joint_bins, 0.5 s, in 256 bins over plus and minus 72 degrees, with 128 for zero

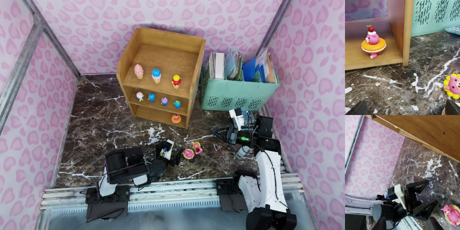R joints -15 46 38 -50 -72 4, 191 -193 238, 40 88 -26, 34 -41 -84, 43. L joints -74 116 20 82 -39 -12, 204 -17 62, 81 -54 -21, -54 -84 6, 81. Camera -110 2 972, 47 -2 -88, -6 -100 -1

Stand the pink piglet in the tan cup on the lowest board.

128 128 128 128 128 128 118 114 122 121 126 133 132 239
